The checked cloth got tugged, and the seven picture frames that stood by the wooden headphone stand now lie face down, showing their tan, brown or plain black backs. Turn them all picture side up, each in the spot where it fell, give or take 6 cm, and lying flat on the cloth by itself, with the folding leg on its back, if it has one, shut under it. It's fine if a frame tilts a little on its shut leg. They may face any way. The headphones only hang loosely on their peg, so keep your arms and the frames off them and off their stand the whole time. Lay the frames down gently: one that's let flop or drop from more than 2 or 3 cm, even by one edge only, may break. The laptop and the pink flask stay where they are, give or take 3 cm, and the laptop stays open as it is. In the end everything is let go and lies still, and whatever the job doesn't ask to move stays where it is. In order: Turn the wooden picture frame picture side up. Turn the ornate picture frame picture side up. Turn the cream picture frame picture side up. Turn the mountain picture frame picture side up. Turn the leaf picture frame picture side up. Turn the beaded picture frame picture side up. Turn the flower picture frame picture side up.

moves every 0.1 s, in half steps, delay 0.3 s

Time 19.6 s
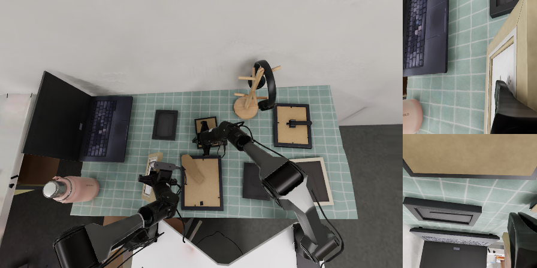C573 R473707302436576505505511401000 L430698272449567554576564491019

L456538495503498522490
L470528493502498512490
L479514492501498508507
L482508489499496504500
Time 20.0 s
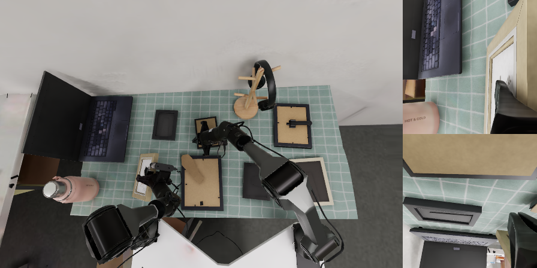C573 R473707302436576505505511401000 L423704273441558556566575492019

L485508488499492503519
L487510487497490503519
L485516486493488504533
L484522489491486505523
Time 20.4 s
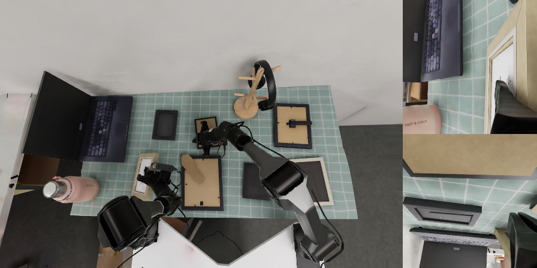C573 R473707302436576505506511401000 L423705274441557557565576492027

L479526488491486503532
L477528489489486504521
L477526489491488503526
L477524489491490505517
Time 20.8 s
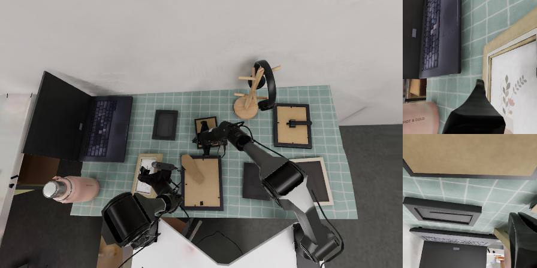C573 R473707302436576505506511401000 L422707274438558553565576493070

L512518485493492504509
L547512482497494503500
L542506482
L541502478497496505500
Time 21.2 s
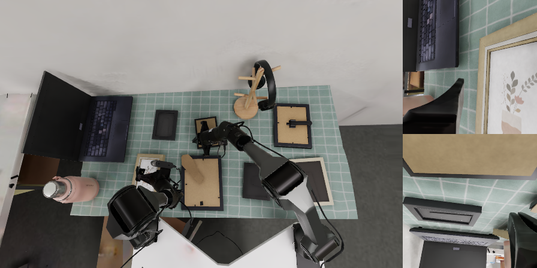C573 R473707302436576505506511401000 L421711274436559548564576493096

L537498479496494508500
L527498480496494508500
L521492480496494508500
L515488480496496508500
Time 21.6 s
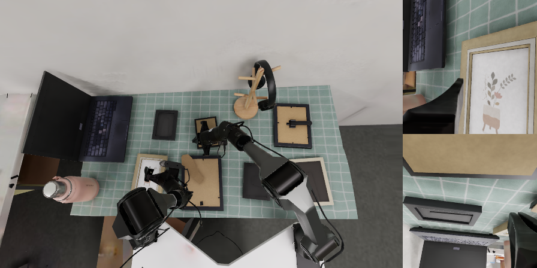C573 R473707302436576505506511401000 L432712273437561548566575492097

L510490484498496507500
L503484484498496507500
L498480486497496505500
L496478487
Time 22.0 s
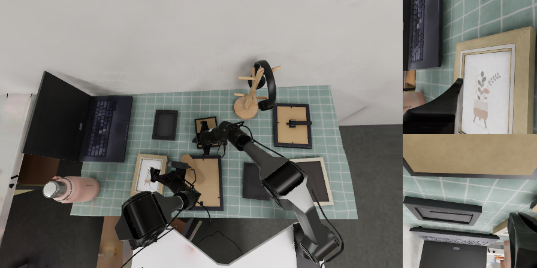C573 R473707302436576505506511401000 L437711272436560548565575492097

L494480487
L494480489
L494480489
L494482489
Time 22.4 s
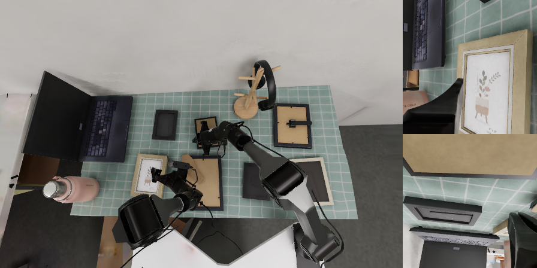C573 R473707302436576505506511401000 L438708271435560547565576492097

L494488487
L492494488
L492498488
L492498490
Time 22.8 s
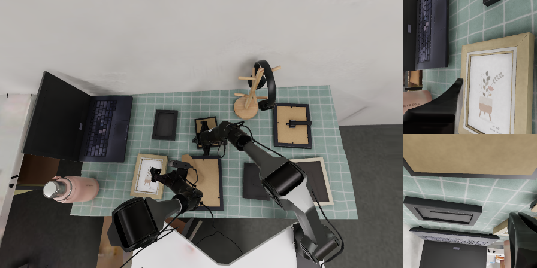C573 R473707302436576505506511401000 L439705271435560547565576492097

L492498490
L492498490
L493500492
L494500494
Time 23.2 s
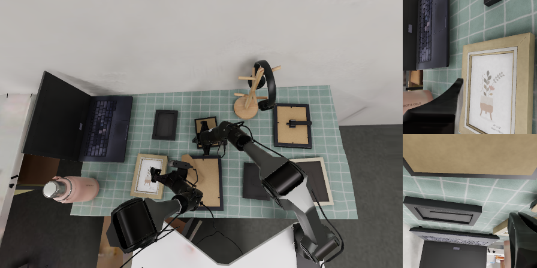C573 R473707302436576505506511401000 L439704271435560547564576492097

L496500495
L497500497
L495500497
L496500499
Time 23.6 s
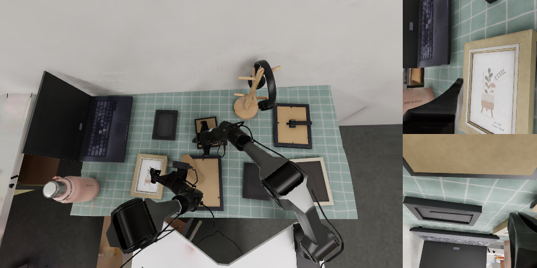C573 R473707302436576505506511401000 L438704270434560546564576493097

hold
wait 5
R526502496500496500514 L526494515501506497488
R552502491501492502511 L552488529500514494488
R550502492499494503508 L550488530500512494494
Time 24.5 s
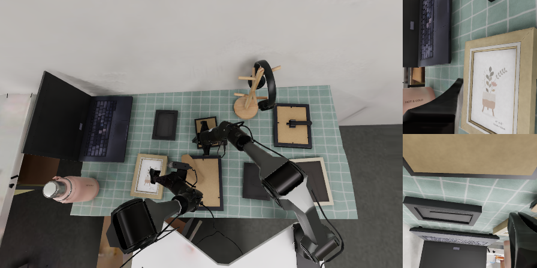C573 R473707302436576505506511401000 L438704270434559546564577493097

R560498491499494503515 L562490534499514492484
R569496486499490503515 L572490539499516492484
R581498477498488501508 L584490544499520490492
R588502473499486498512 L586494543499520490488
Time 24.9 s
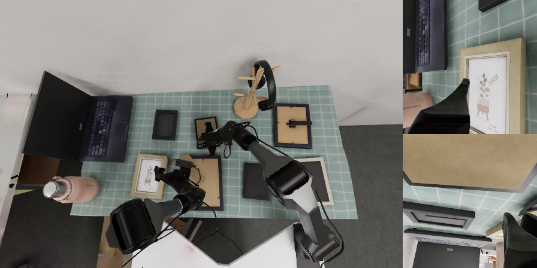C573 R480708300436576502511512401018 L443703273437561548565575489078

R588504467499484498512 L585500541497518491488
R585504464499482498506 L587506539494516489494
R559502474499488498500 L564508527495514491500
R558502472499486498510 L564514523494512489489
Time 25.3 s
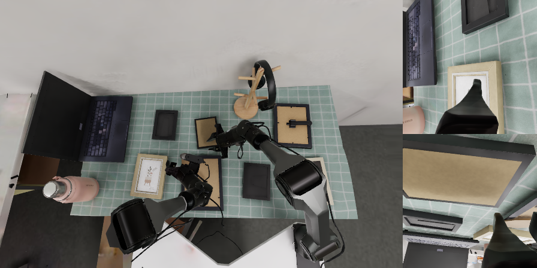C573 R492709297436577496519511403033 L454701279444565552568571484062

R567502467501484496510 L569518524494512489489
R583504458500480494506 L583520529493512485495
R561502469501486496500 L564516523494510489500
R563502469501484496510 L564518523494510487490
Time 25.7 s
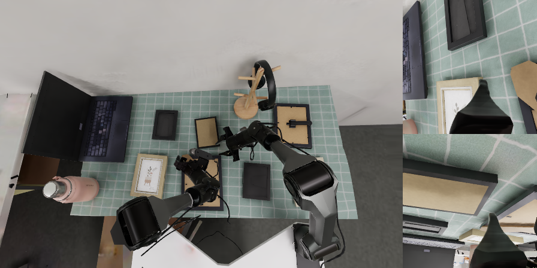C573 R502709293437577491528511405043 L464702283450568554570568478051

R569500467501480496510 L571520525494510487490
R584500460501476496506 L585522529492514484494
R592500461501474496511 L592524531492516484489
R593498463503472497511 L594526530492516482489
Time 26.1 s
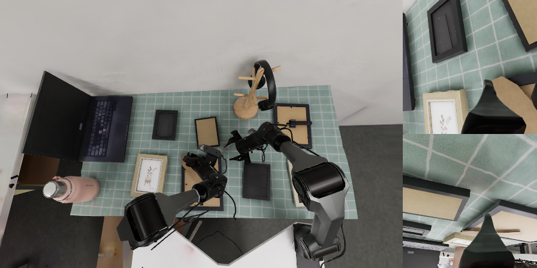C573 R513710287441579485539511408055 L474704287457572554573563473039

R594496467505472496506 L594526530492516482495
R563496475503482497500 L568520520496512487500
R564494483506482498511 L568518520496514487489
R573492491508480499511 L575518522496516487489
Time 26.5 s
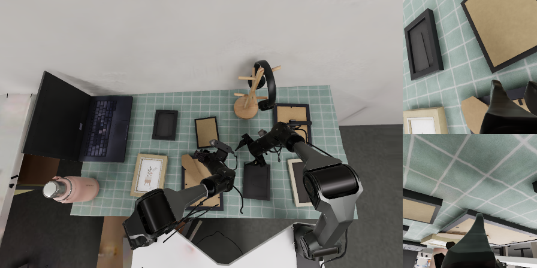C573 R528710283445581478553512416066 L488707291467578554575556465028

R589490494510474499506 L590520525495520485494
R594490503514474498511 L592518522497522484490
R591488514518474498510 L587516520497520484490
R587486526523476499505 L583514517498520486500
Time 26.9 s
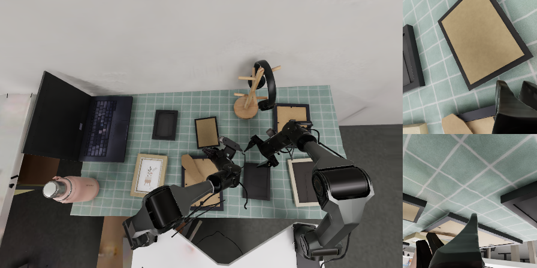C573 R539709282449582475562516423076 L497709294475580554576551459018

R585484535525478500508 L580512513499520485493
R583484542525480500507 L578510512500522487493
R582484544527482498500 L577508508500522487500
R580488545527482498500 L576506507501522489500
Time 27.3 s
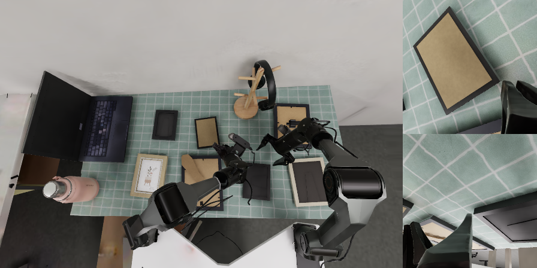C573 R553708285452585477572523435089 L508711297484582554574546452000

R580492543525482498500 L574504507503522489500
R577494542525482498500 L571504506503520489500
R577494542524482496500 L571502506503520489500
R579494541526482496500 L572500508503522491500
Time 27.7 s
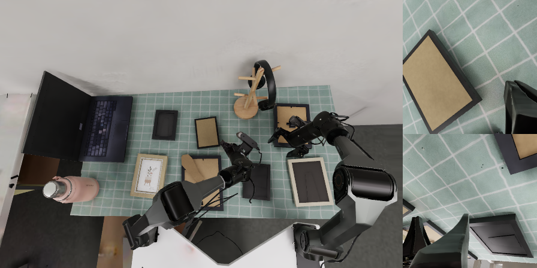C573 R566705294455588486579532447092 L516712299492583556571544445000

R574494539524484496500 L570500507503522491500
R576494538526482496500 L571498506505522490500
R580496537526480496500 L576498507505522490500
R572498533524482496500 L570498507505520490500
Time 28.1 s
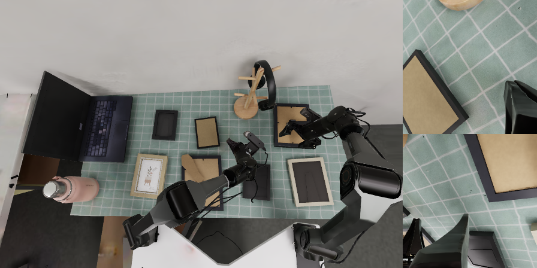C573 R578704301457590495584538461092 L524713300499582557568542440000

R575500528523480494500 L575496509507522489500
R580502526525476494500 L580496512506522487500
R568502520522480495500 L571496510507520489500
R573506516523478494500 L578494512506522487500
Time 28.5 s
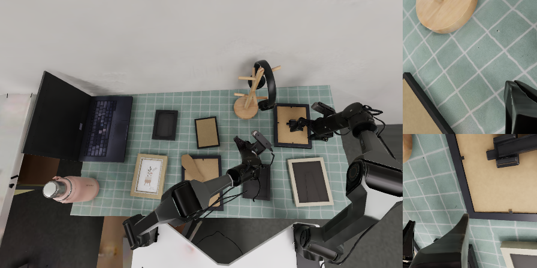C573 R589703307459591504588540475092 L532713302506581558564542436000

R574508513523476494500 L580492513508524487500
R561508512521480493500 L571492512506520487500
R556508509519482494500 L567492512507518489500
R549508507517482494500 L563494513507516489500
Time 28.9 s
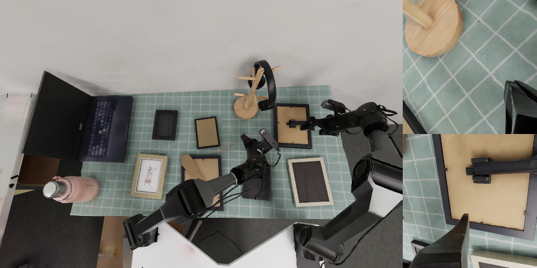C573 R600704310461592510592540493092 L541713304514579560560541431000

R549510507518484496500 L561494512507516489500
R544508506516488497500 L556494509506516487500
R532506506512494498500 L544494506505512490500
R525504506512496498500 L540492506505512490500
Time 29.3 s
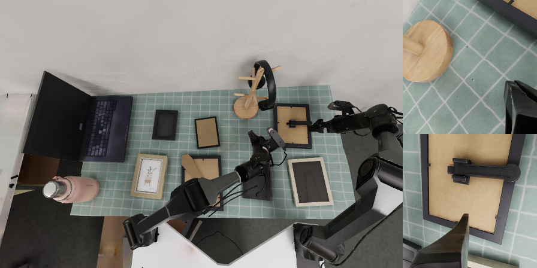C573 R608706311462592513593537508092 L549713307520577561556542429000

R523504507509496497500 L536492507506510492500
R525504506509496497500 L536492507505510490500
R525504506509496497500 L536492507505510490500
R527504504510496499500 L534492508506510492500
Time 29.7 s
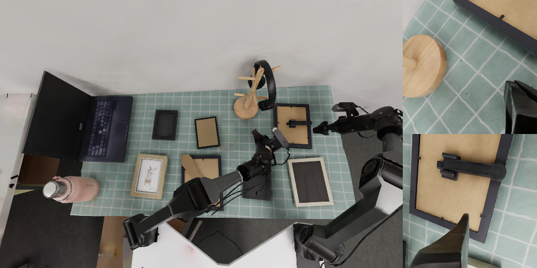C573 R612707311462591514592536514092 L552713307524575561554542427000

R527504504510496499500 L535490510506510492500
R520502504508500499500 L530490507504508492500
R515500506 L525492504504508492500
R509500508 L520492504502506493500
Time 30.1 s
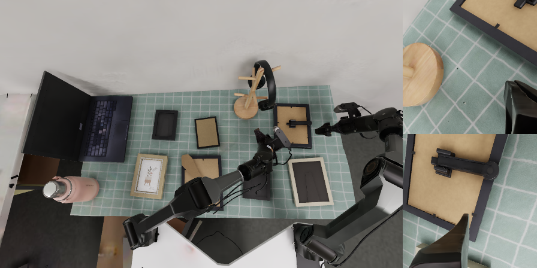C573 R615708310463591516592534521092 L555713308527574562553542426000

R509500508 L518494503502504493500
R508500506 L518494503502504493500
R508500506 L518494503502504493500
R506500504 L516494503503504495500
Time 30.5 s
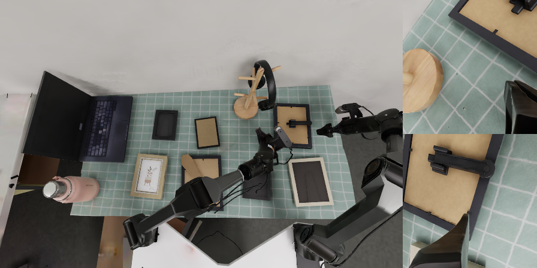C573 R616708310462591516592534522092 L556712309528573562552542426000

R503500503 L509496503
L504498501
L501498502
hold
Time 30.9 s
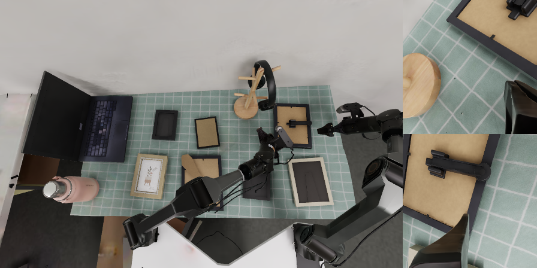C573 R617708311463591519592533521092 L558712309531572562552541425000

hold
L505526515
L511552528499500503500
L508546523
L509540514
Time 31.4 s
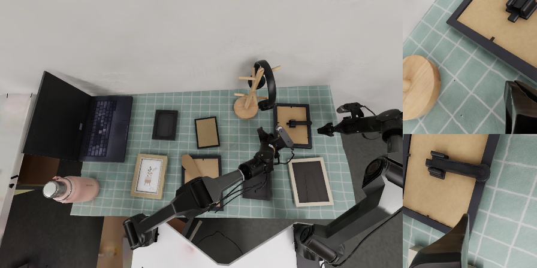C573 R616708311463591519592533521092 L558712309532572562552541425000

L515530506497500499500
L535514497498506488500
L549508490497512478500
L564502483493518466500
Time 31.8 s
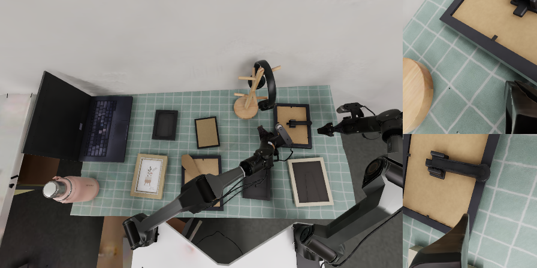C573 R616708311463591519592533521092 L561719313532572562551542425000

L573496478491522461500
L576494475488526458500
L575494473486528456500
L572494474482528459500
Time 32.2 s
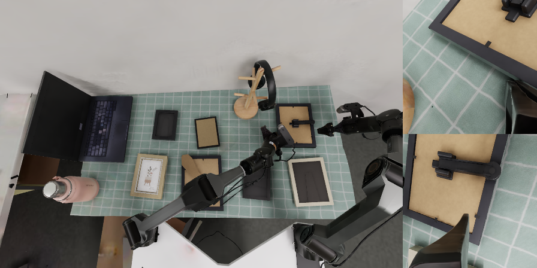C573 R616708311463591519592533521092 L568721313543568559551535421000

L564494477484526463500
L544496481487518475500
L527490480489520480500
L515484482490524482500
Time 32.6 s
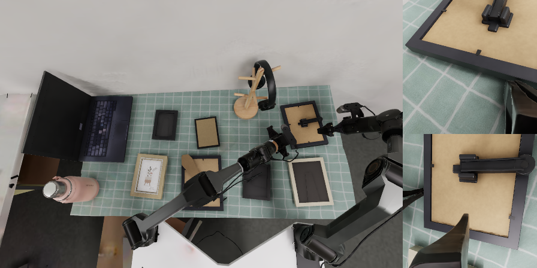C573 R616708311463591519592533521092 L580721309568559543544515411000

L504468475492530484500
L499466479496522487500
L494446470498526486500
L498450475498518488500
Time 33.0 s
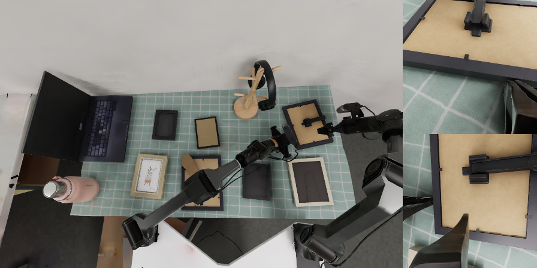C573 R616708311463591519592533521092 L584721306578555530532505405000

L500462481499512492500
L503476489498506494500
L503486489497504497500
L503488489
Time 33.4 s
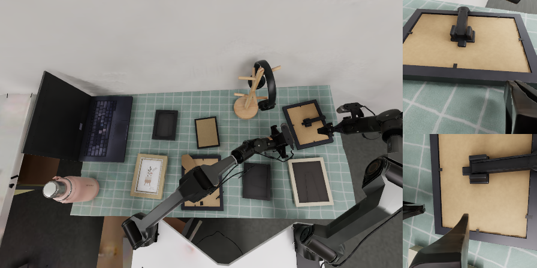C573 R616708311463591519592533521092 L583716303583550522524504403000

L503488491
L502488493
L503492495
L503496495
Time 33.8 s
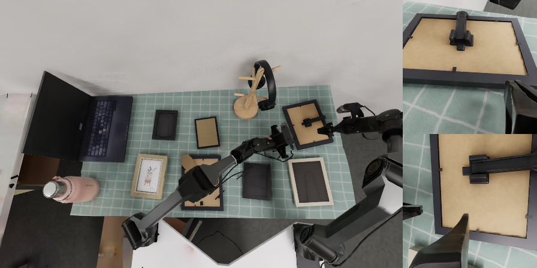C573 R616708311463591519592533521092 L583715303584549522523504403000

hold
hold
hold
R497522503 L503518503506506498500
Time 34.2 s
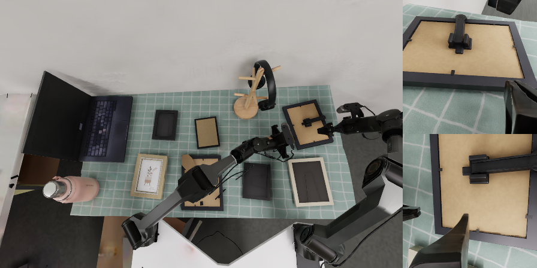C573 R616708311463591519592533521092 L583713303585549521522503403000

R494542508501502502500 L504538507512510498500
R494538508 L503536508510510499500
R489536504 L500544506504504501500
R484532501 L502544506
R481528500 L508536504
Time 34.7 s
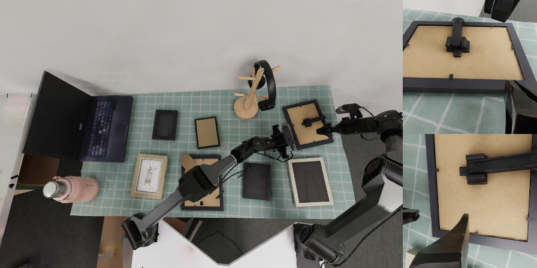C573 R617712312463591519592534518092 L584715303586547519518507402000

R478524499 L507530502
R476516497 L506526500
R472512497499494503500 L508520499
R474510498499494503500 L506516498
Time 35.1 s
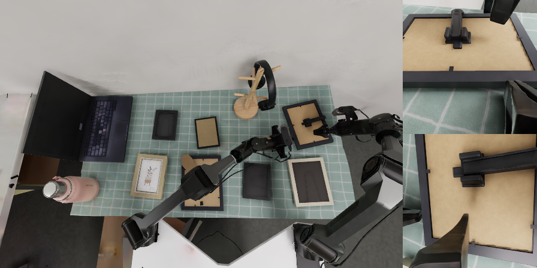C573 R616716312463591520592534518092 L584719304587546520518507402000

R471510495497494503500 L504516494
R466510492496492506500 L504518492
R468510492496494506500 L503518491
R468504492496494506500 L503518489
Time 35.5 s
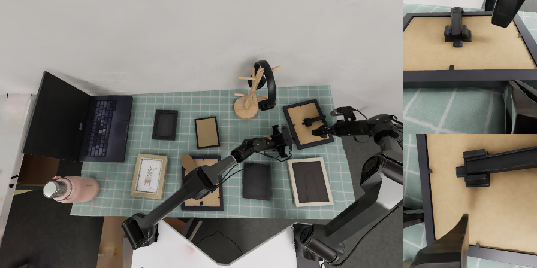C573 R615717312463591520592534518092 L586720304587546519518507402000

R465500490495492504500 L503520489
R463496491495492504500 L503520489
R463496491496492506500 L503520489
R463496491496492506500 L503520489
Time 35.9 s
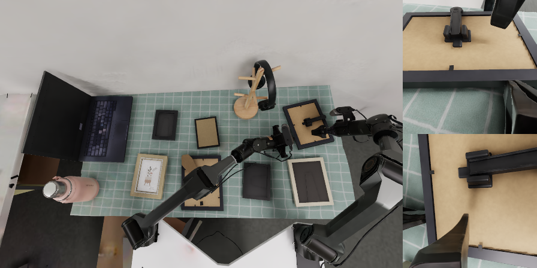C573 R614717312463591521592534518093 L586720304587546519518507402000

R465496490494492506500 L503518489
R465496490494492506500 L501516489
R465496490494492506500 L501516491
R463496491494492506500 L501516491
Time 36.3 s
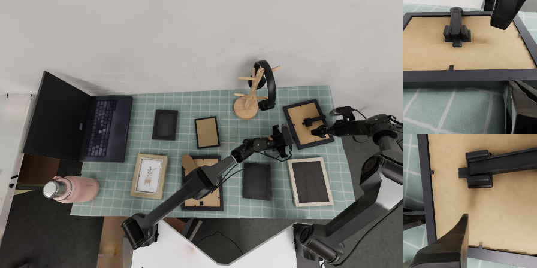C573 R614717312464591521593533518093 L586720304587546519518507402000

R465496490494492508500 L501514491
R467498490496492508500 L501514491
R468498492496494508500 L501514491
R468498492494494508500 L501514491
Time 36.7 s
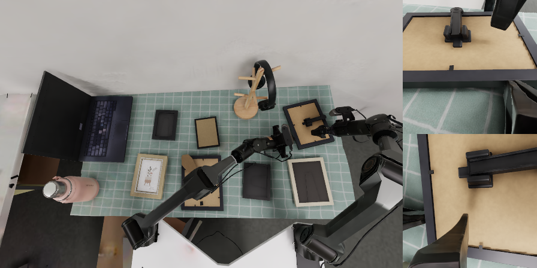C573 R614717312464591520593532519094 L586720304587546520518507402000

R468498492494494508500 L501514491
R468500492495494510500 L501514491
R468500492495494510500 L501514491
R468498492494494508500 L501514491
